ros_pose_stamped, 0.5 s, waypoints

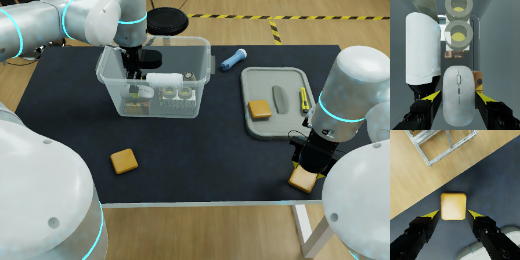R 539 -285 48, 0 0 -100, 55 83 0, 54. L 852 211 63, -5 0 -100, -100 5 5, 62. Camera 53 44 795, 65 -2 -76, -2 -100 1
right_pose: {position: {x: 0.5386, y: -0.2849, z: 0.0478}, orientation: {x: 0.287, y: 0.958, z: 0.000, w: 0.001}}
right_gripper: {position: 0.0544}
left_pose: {position: {x: 0.8523, y: 0.2112, z: 0.0633}, orientation: {x: 0.687, y: -0.726, z: -0.017, w: 0.015}}
left_gripper: {position: 0.0623}

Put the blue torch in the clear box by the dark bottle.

right_pose: {position: {x: 0.5390, y: -0.2849, z: 0.0479}, orientation: {x: 0.288, y: 0.958, z: 0.000, w: 0.000}}
right_gripper: {position: 0.0539}
left_pose: {position: {x: 0.8524, y: 0.2110, z: 0.0791}, orientation: {x: 0.688, y: -0.725, z: -0.019, w: 0.013}}
left_gripper: {position: 0.0613}
